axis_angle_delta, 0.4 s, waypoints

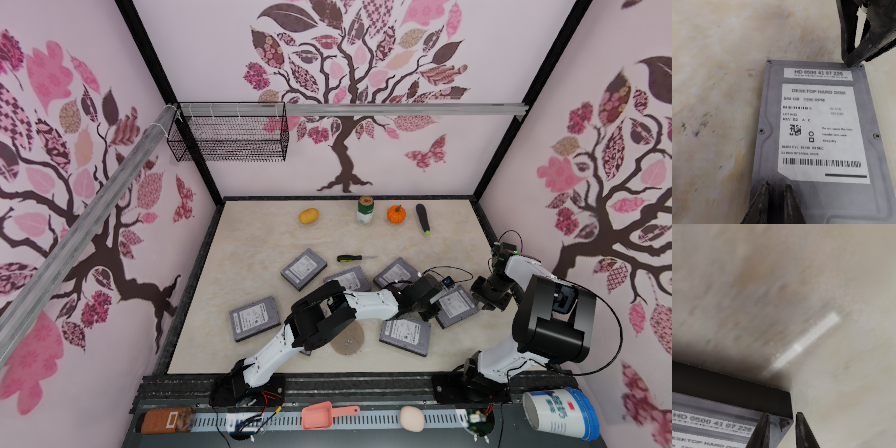R 229 -408 39, -3 -4 -100, -69 -72 5, 18. L 245 -262 38, 31 -70 -64, -91 -41 0, 12. Camera -128 65 880, 64 -1 -77, -1 -100 0

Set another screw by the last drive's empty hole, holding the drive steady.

right position: 2.0 -1.0 4.0; rotation: -0.35 -0.92 0.20 5.6; gripper: 1.9
left position: 0.0 0.0 1.5; rotation: 0.85 0.52 0.00 2.1; gripper: 1.2
